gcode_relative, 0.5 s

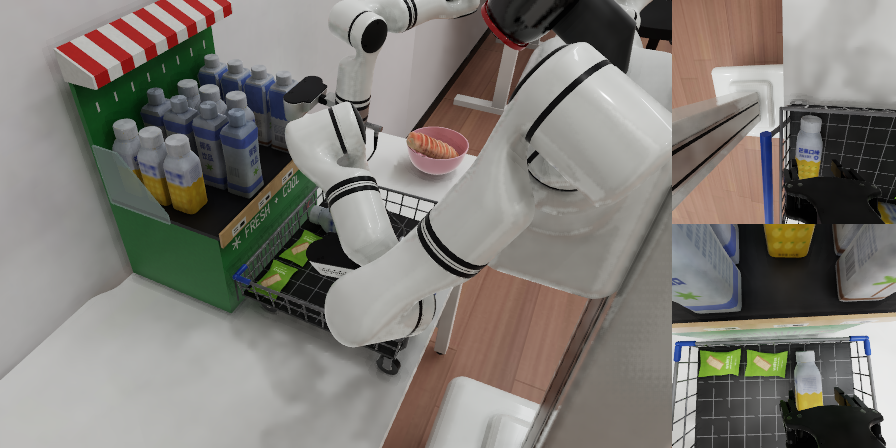R 351 -92 148, 7 0 -100, 1 -100 0, 61. L 193 69 143, -18 -28 -94, 98 -2 -18, 55. Camera 6 646 783, 33 -68 -65, -90 -44 0

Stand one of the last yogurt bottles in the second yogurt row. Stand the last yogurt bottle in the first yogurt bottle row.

T1 G91 G1 X2.2 Y0.0 Z-37.3 A0.5 B0.2 C-0.5 S62.0
T2 G91 G1 X-4.4 Y-10.9 Z-30.0 A-0.5 B-0.2 C-0.5 S54.4
